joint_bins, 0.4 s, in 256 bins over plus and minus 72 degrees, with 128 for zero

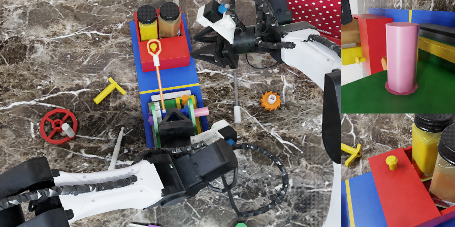R joints 13 124 85 -14 -56 -43, 455 -60 88, 14 88 -45, 98 -20 -9, 43. L joints -66 109 61 -12 -56 33, 286 -6 79, 86 7 -50, -49 -8 -87, 25. Camera 1 -2 853, 36 1 -93, 0 -100 -1

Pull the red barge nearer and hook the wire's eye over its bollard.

129 141 138 158 132 153 116 128 128 128 128 128 128 60
